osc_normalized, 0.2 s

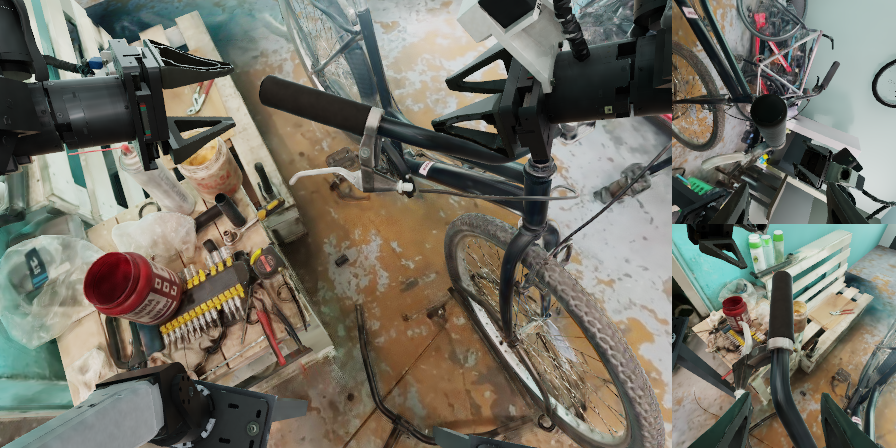R 335 -39 508, 15 86 -49, 98 -17 0, 51. L 308 188 519, 56 -73 -38, 42 -14 89, 55. Camera 58 2 827, 38 14 -91, 18 -98 -8

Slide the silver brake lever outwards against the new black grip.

[-0.001, -0.013, 0.014, 0.000, 0.000, 0.000, -0.11, -0.017, 0.023, 0.019, 0.000, 0.000, 0.000, -0.20]
